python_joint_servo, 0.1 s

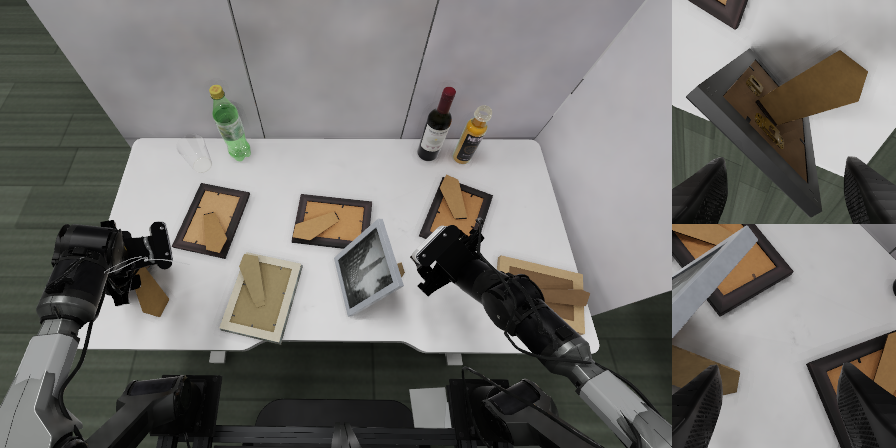R joints 26 65 -35 -2 21 -23, 276 -175 195, 63 34 -70, 67 -68 28, 61. L joints 6 65 -51 20 65 72, 217 402 209, 18 36 -91, -91 -29 -29, 62. Camera 3 -5 848, 44 2 -90, 3 -100 -1
right.servo_j([0.450, 1.131, -0.605, -0.028, 0.371, -0.407])
right.gripper.move(0.061)
left.servo_j([0.110, 1.133, -0.884, 0.348, 1.143, 1.262])
left.gripper.move(0.062)

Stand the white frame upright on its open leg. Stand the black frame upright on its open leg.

right.servo_j([0.415, 1.133, -0.672, 0.115, 0.508, -0.350])
right.gripper.move(0.062)
left.servo_j([0.179, 1.164, -0.920, 0.287, 1.124, 1.126])
left.gripper.move(0.061)
